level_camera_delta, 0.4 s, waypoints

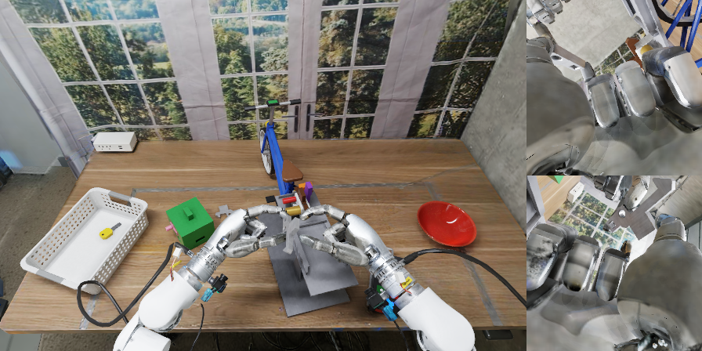R 81 531 377, -100 2 9, -9 -10 -99, 40, tips -40 -140 239, -38 -191 240, -11 -149 138, 9 -149 135, 27 -154 126. L 43 564 404, 100 -3 -8, 8 13 99, 40, tips -55 143 234, -55 193 234, -27 152 133, -6 155 129, 17 164 122. Camera 850, 0 71 70, 100 0 0

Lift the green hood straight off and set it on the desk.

R539520589518475459502t500500500i500500500 L451568505496500539460
